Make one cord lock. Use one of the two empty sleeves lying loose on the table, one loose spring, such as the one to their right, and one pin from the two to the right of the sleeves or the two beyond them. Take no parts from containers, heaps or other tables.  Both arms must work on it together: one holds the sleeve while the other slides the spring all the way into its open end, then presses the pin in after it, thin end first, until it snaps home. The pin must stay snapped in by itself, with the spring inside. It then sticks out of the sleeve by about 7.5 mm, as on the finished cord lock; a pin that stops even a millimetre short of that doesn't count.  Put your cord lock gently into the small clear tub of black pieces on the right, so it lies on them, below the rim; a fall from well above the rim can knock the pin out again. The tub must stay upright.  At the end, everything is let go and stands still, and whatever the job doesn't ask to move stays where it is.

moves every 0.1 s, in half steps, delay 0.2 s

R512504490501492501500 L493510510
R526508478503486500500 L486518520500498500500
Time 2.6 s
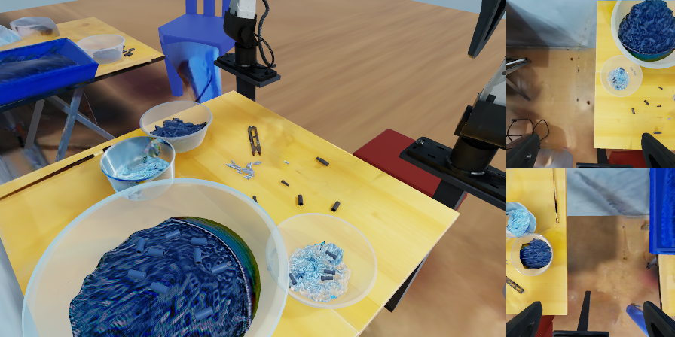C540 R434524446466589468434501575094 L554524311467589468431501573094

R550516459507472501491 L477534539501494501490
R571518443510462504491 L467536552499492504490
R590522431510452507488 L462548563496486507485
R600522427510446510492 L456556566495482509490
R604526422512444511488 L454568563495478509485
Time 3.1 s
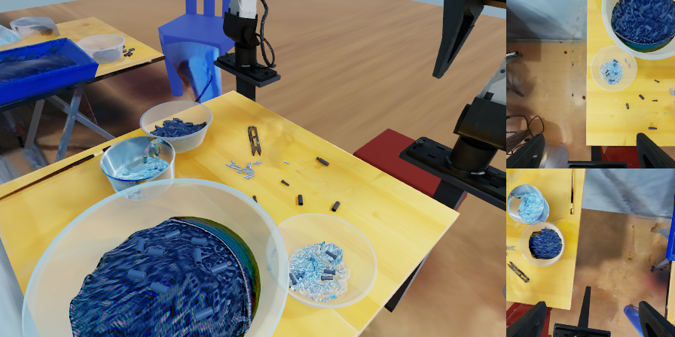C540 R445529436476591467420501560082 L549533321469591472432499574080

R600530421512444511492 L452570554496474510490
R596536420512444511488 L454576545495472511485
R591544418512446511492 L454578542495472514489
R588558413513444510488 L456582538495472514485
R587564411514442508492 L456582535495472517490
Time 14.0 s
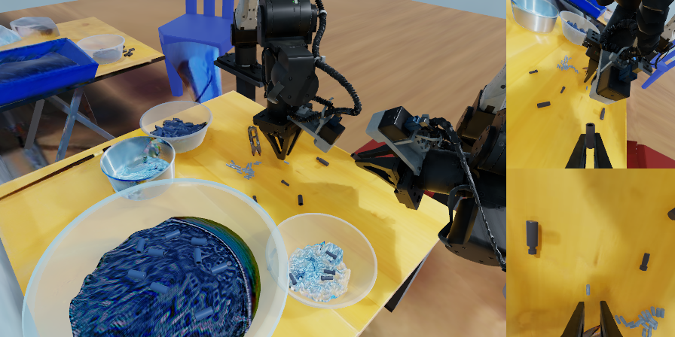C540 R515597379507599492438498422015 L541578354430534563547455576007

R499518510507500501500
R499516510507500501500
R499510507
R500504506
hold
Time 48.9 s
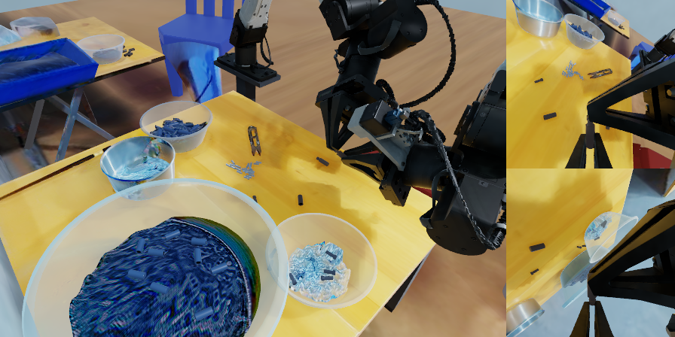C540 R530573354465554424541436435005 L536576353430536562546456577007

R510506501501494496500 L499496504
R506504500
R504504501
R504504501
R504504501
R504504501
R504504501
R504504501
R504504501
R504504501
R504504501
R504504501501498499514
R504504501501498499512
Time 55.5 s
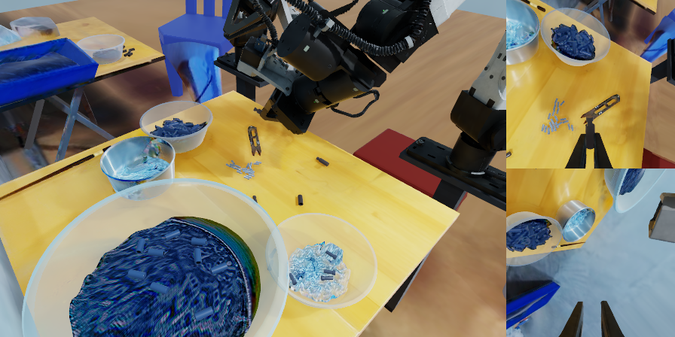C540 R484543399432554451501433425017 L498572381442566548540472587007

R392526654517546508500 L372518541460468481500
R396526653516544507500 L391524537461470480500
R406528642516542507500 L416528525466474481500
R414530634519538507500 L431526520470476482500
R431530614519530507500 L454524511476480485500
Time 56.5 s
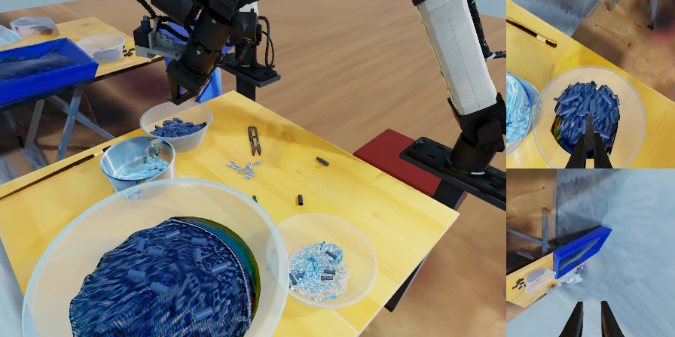C540 R451545444415552490468435431017 L462577397451586516524496597007

R493524513513500498500 L497502500493492502500
R497524509510500498500 L496500502494492503500
R499522507510500498500 L496500502494494503500
R500524506508500497500 L494500503494494503500
R500524506508500497500 L494500503496494502500
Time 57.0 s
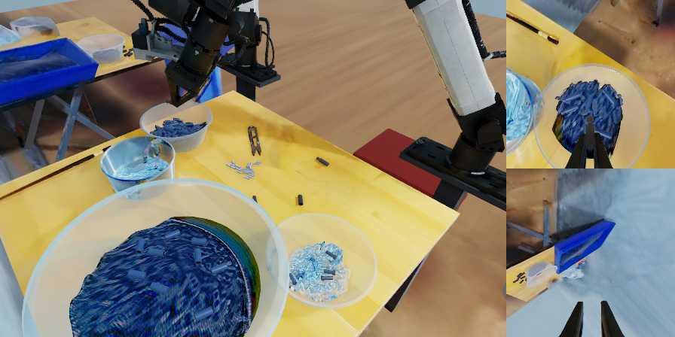C540 R449545446414551492468435431017 L462578397452587513523498597007

R500524506508500497500 L496500502
R500520503508500497500 L496500499
R500512500 L497500497
R500508500
R500508500
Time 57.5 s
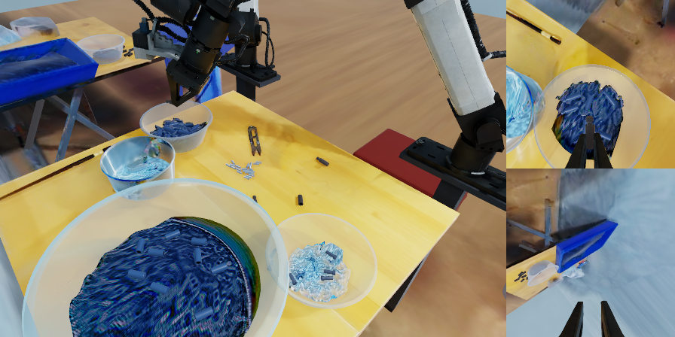C540 R449547447415552493468437429017 L461578397451587510520500598007

R501506499
R501504499
hold
hold
L497514503501502499500
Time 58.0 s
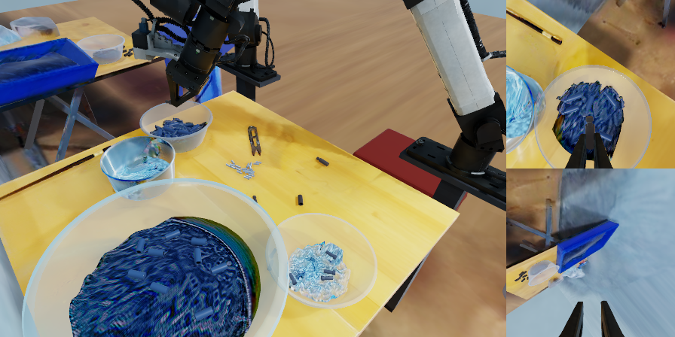C540 R449548447415552493467438429017 L461578397451587510520500598007

L496530507498502496500
L497544506498502493500
L500552506498502490500
L503548506500502492500
L503540506498502493500
L504530504
L503524506500502494500
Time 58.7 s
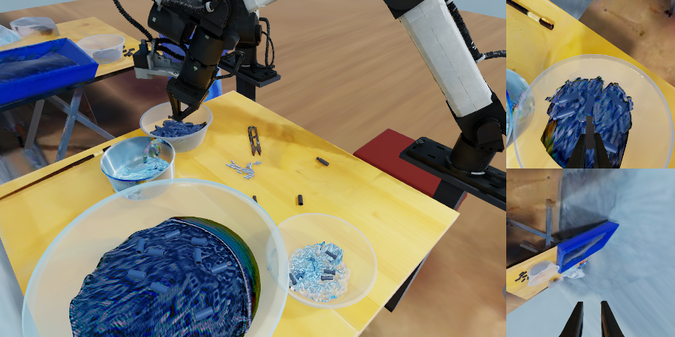C540 R449548447415552494467438429017 L461588397457590509520500598007

L502516504
L503514506
L504510504
L504504504
L504504504
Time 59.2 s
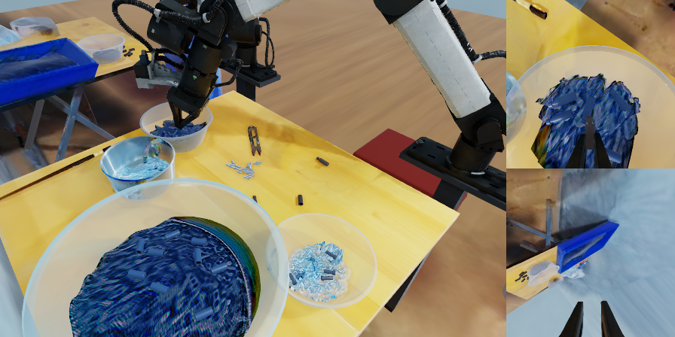C540 R449548447415552494467438429017 L461591397458591508520500598007

L504504504
L504504504
L504504504
L504504504
L504504504
L504504501
L504504501
L503504500
L503504500
L503504500
L503504500
L503504500
L503504500
L503504500
L503504500
hold
L500500500500500500514
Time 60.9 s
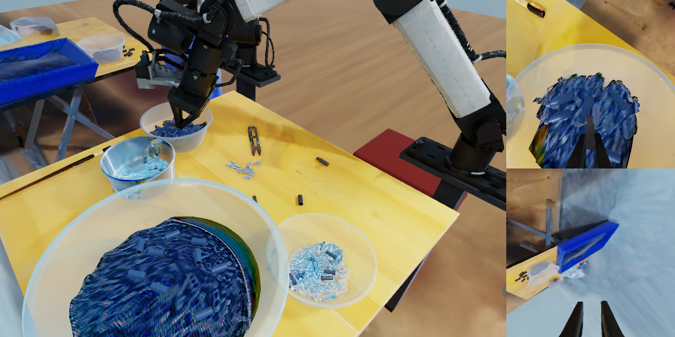C540 R449548447415552494467438429017 L462591397459591508521500598007

L500498500500500500511
L499498501500500500507
hold
hold
hold
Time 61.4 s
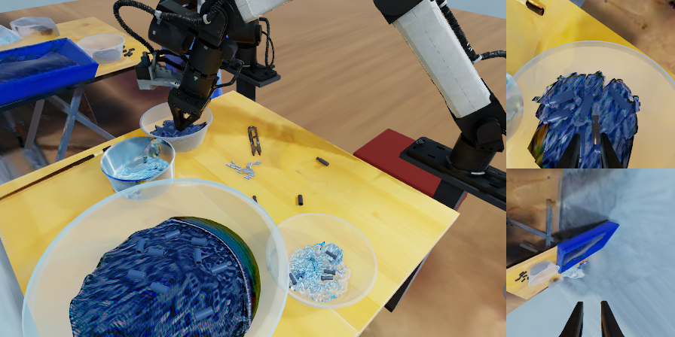C540 R449548447415552494467438429017 L462592397459591508521500598019

L497486500502500504500
L496474502502500507500
L493444502503500511500
L489414503505500518500
L489388503505500524500
L486362503506500528500
L489364503506500528500
L492384503505500524500
L496416502505500518500
L497438500503500514500
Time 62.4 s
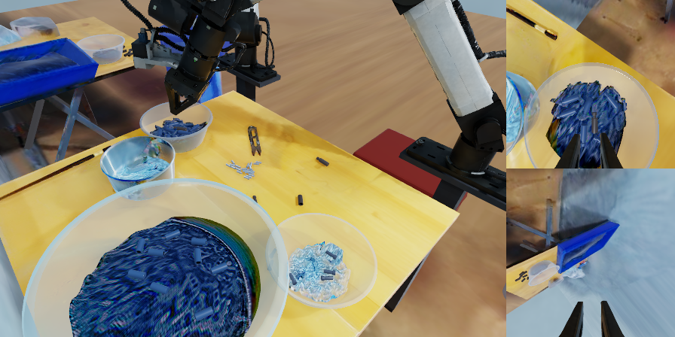C540 R449548447415552494467438429017 L460579398451587510521500598019

L497446500503500511500
L497446500503500511500
L497446500502500513500
L497446500502500513500
L497450500503500511500
L497464500500500508500
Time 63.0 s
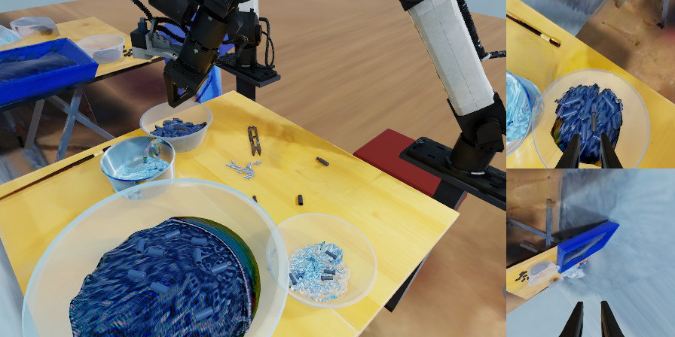C540 R449548447415552494467438429017 L461576398450586511521500598019

L497484500
hold
L497506500
L497506500
L497506500
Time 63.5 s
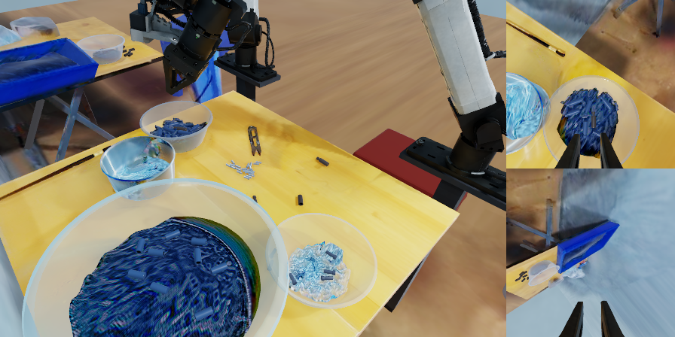C540 R449548447415552494467438429017 L460571398446584511521500598019

L497506500
L496506499
L497506497
L496506499
L497506500
L497506500
L497506500
L497506500
L497504500
L497504500
L499504499
L499504499
L497504500
L499504499
hold
L497496500
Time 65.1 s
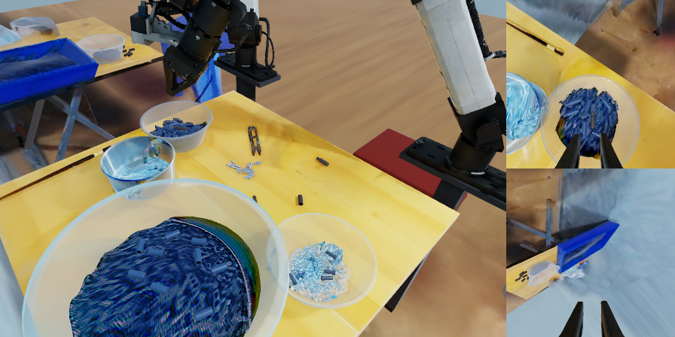C540 R449548447415552494467438429017 L460572398447584511521500598019

done
